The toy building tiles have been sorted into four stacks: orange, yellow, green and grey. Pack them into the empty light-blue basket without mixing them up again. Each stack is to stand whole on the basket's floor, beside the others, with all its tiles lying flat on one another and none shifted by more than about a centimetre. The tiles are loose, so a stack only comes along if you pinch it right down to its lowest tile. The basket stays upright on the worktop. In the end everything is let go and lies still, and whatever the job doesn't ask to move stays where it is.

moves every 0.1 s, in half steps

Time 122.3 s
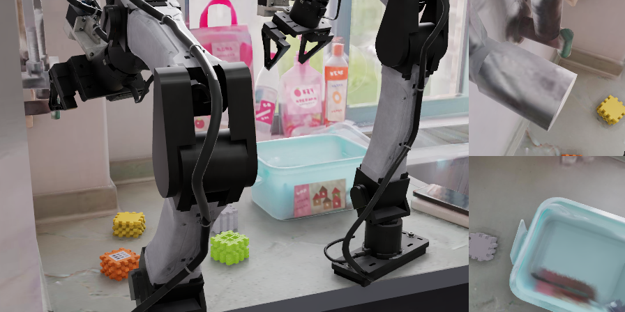C518 R523566593468589533573500569092 L440565515443555561573499568092

R495508491 L507500495498502498500
R492516483498500498500 L514502490497504494500
R485530464497500495500 L520500485497506492500
R475534446497498495500 L527492484499508490500
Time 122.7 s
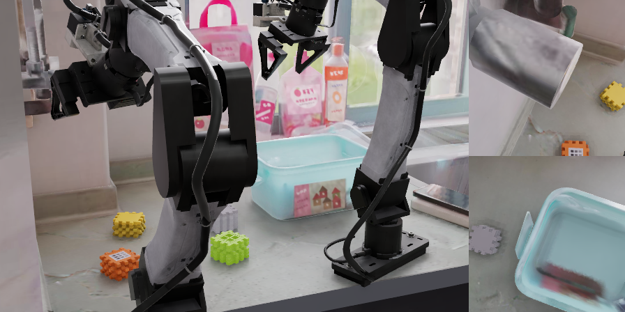C518 R521571589470591528571502570092 L442569513446561558574501568092

R484520457 L522482489505506493500
R486524458501504496500 L521470491509506493500
R482532453499504496500 L522466489509506493500
R478542440497502494500 L524466485509506491500
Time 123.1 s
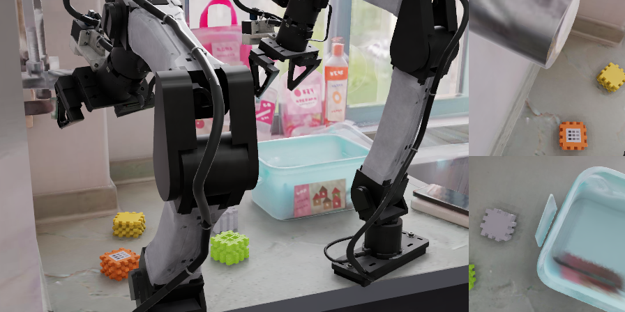C518 R517576582472593525569502572092 L445570510450565557575500566092

R487526462 L518464490511504493500
R487526464499506496500 L519466491511504493500
R484532457499504496500 L524468487509504493500
R478542444495502493500 L529470482509506491500
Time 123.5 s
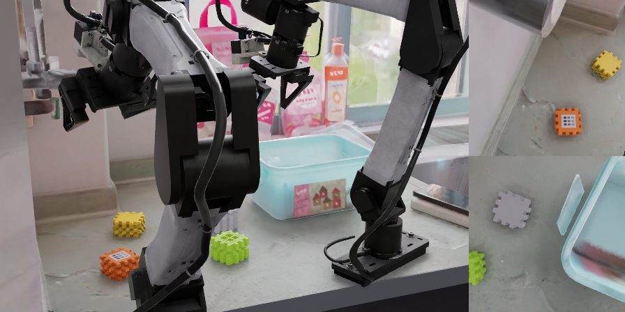C518 R513585572477595519568501574092 L448571507455569557577497564092

R485528462499504496500 L522466489511504493500
R483528463499506496500 L524466489511506493500
R479538461497504492500 L524468485509506491500
R475550448493502489500 L529470482508506489500
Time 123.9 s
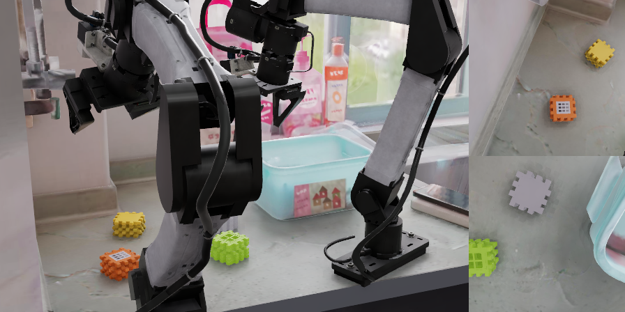C518 R510591564481597515566501575092 L451570504460571557578494562092

R481542463495504491500 L524470487509504491500
R479544461495506491500 L524470487509504491500
R478546455495504491500 L527472484509504491500
R473554446494502487500 L529470480507506491500
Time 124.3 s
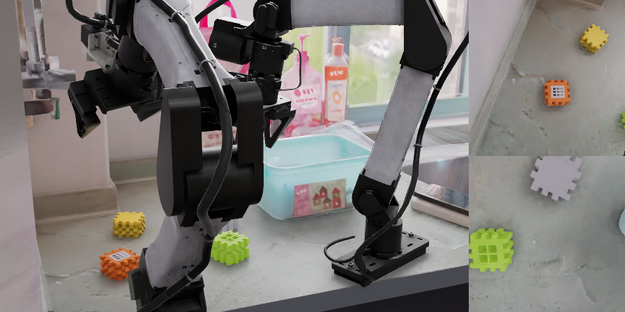C518 R506599556487599510565501576092 L455571500465575556579491561092

R481540461497504490500 L524470487509504493500
R479540461497504492500 L524470487511504493500
R478542455497504494500 L527474484509504491500
R477550448495502491500 L529472480508506489500
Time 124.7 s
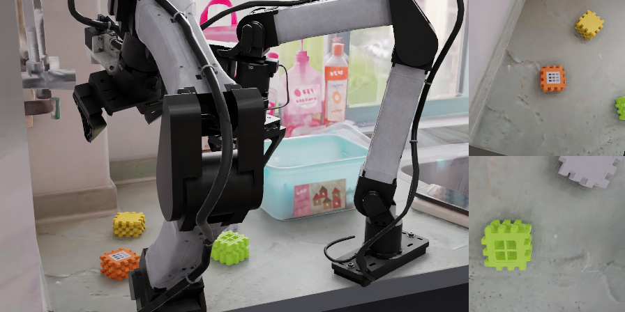C518 R502607548492599507564500577092 L458571497469577555579489560092

R483540459497502494500 L524470487509504493500
R484534468497504495500 L522472489511504493500
R486532472497502495500 L520474489509504493500
R486534472497502495500 L518474486509504493500
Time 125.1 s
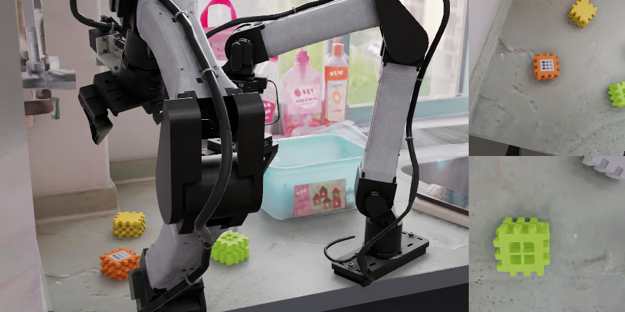C518 R500612544495600506565499576092 L461571495473579555580486558092

R489530474495500495500 L518474490509504495500
R491524477 L513474492510502497500
R493520481 L511474493510500497500
R494514483 L509474495510500499500
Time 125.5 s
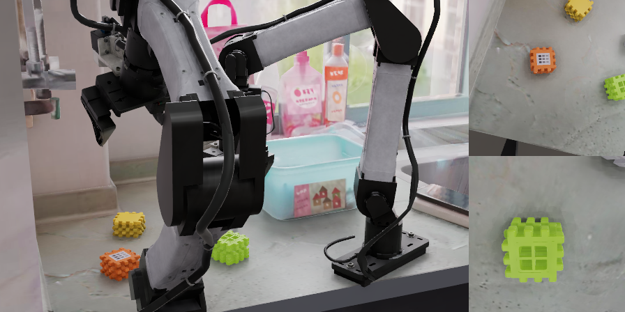C518 R498616541497600504565499576092 L462571493476580555580484558092

R494512487 L511474491508500497500
R491510489 L514474488508502497500
R490514488 L516474488509502495500
R490514488498500500500 L518476488509502495500
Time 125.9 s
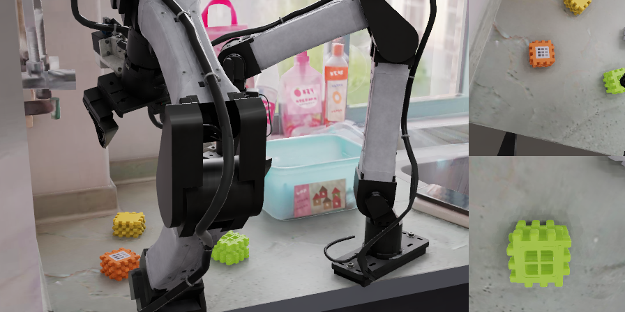C518 R497618540497600504565499576092 L464571491478581554580484558092

R493510491 L513476492510502497500
R497506492 L508474497510502497500
R497504492 L506474499510500499500
R497504492 L506476499510502499500
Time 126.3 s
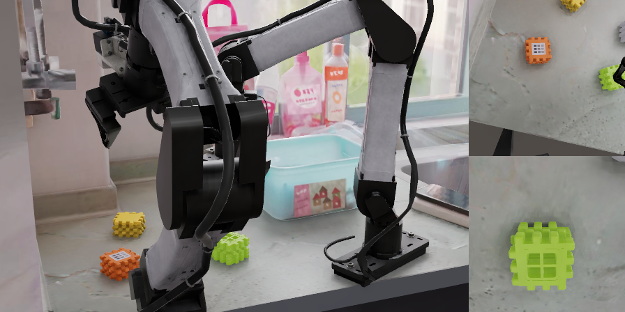C518 R497618540497600504565499576092 L465570491480581555580482557092

R497504494 L504478499508500501500
R499504494 L504478499508502501500
R501502496 L502482498508500501500
L502490500
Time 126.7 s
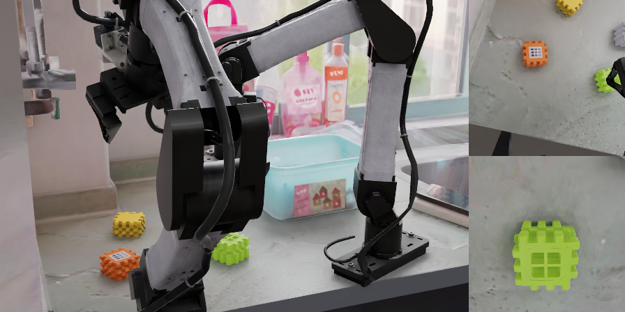C518 R497619539497600503565499576092 L465568491479580557580480556092

L502494500
L500496500
hold
hold
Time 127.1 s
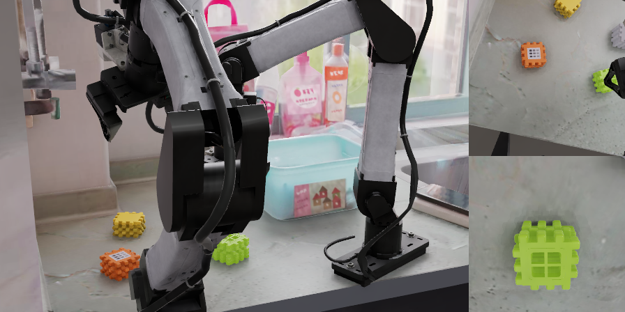C518 R497619539497600503565499576092 L466568491480579558581480556092

hold
hold
R502524500
R506548501500498502500
R510568501
